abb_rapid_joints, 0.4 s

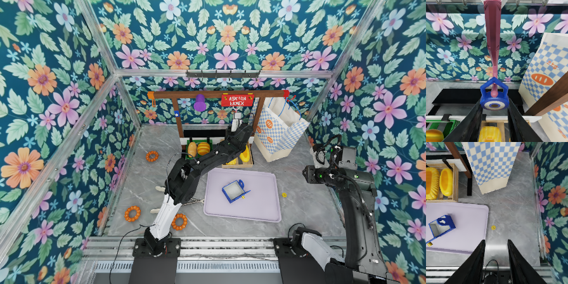R joints -13 55 69 -69 -8 -10, 232 -333 257, 56 0 -83, 0 -100 0, 39. L joints -45 126 109 -1 -45 -16, 516 -44 243, 97 3 -24, 3 -100 1, 37. Camera -127 72 901, 63 -1 -78, 0 -100 1
T_ROB_R: MoveAbsJ [-13.0,55.5,69.3,-69.2,-8.5,-10.0], vmax, fine, tool0;
T_ROB_R: g_MoveTo 38.7;
T_ROB_L: MoveAbsJ [-45.1,126.3,108.7,-1.2,-44.9,-16.4], vmax, fine, tool0;
T_ROB_L: g_MoveTo 36.9;

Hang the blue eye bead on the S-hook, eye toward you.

T_ROB_R: g_MoveTo 37.6;
T_ROB_L: MoveAbsJ [-45.1,126.5,108.0,-0.1,-44.9,-16.4], vmax, fine, tool0;
T_ROB_L: g_MoveTo 32.2;
